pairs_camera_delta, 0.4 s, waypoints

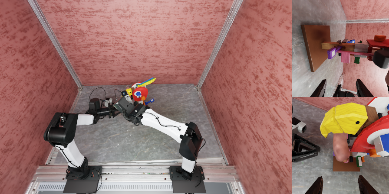R -93 60 782, -13 -17 98, 92 -38 5, 51. L -183 88 912, 89 -12 44, 25 -66 -70, 45. Camera 889, 0 -64 -77

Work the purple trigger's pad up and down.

R: position x=+4 y=-11 z=-39 rotation rx=+1.8 ry=-2.7 rz=+2.0 grip=+1 | L: position x=+0 y=+0 z=+0 grip=-1
